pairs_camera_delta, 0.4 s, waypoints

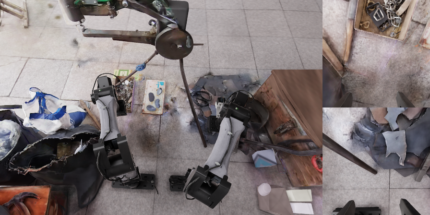R 242 91 827, 0 28 96, 100 7 -2, 59. L -216 29 906, -5 29 96, 98 -17 10, 59. Camera 965, 1 -46 -89

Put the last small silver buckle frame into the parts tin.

R: rotation rx=+0.1 ry=+0.0 rz=+0.0 grip=-1 | L: position x=+4 y=+23 z=-29 rotation rx=-6.4 ry=+4.8 rz=+7.3 grip=+1
